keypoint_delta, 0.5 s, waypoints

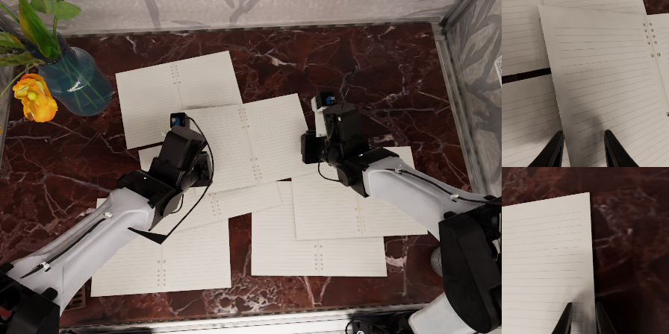R 150 741 284, -27 80 53, 96 20 18, 23. L -108 713 216, 14 85 50, 98 -18 3, 40. Camera 758, 2 96 28, 100 -2 0

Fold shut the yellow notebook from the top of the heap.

R499501498498502495489502494 L518482489494466543508480529
